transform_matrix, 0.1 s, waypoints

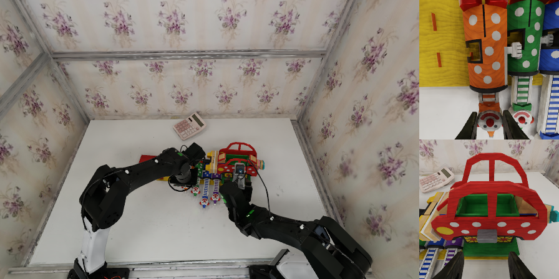R 315 -177 118, 92 -10 -38, -11 -99 0, 52. L 340 25 47, 24 -3 -97, -13 -99 0, 29. Camera -126 -59 878, 65 -2 -76, -2 -100 1
right matrix: 0.375 -0.112 0.920 0.315 -0.041 -0.994 -0.104 -0.177 0.926 0.001 -0.377 0.118; gripper: 0.052
left matrix: 0.963 -0.129 0.236 0.340 -0.125 -0.992 -0.032 0.025 0.238 0.001 -0.971 0.047; gripper: 0.029

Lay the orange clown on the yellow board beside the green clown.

right matrix: 0.375 -0.107 0.921 0.314 -0.041 -0.994 -0.099 -0.178 0.926 -0.001 -0.378 0.118
left matrix: 0.961 -0.121 0.250 0.348 -0.118 -0.993 -0.027 0.026 0.251 -0.004 -0.968 0.051; gripper: 0.000
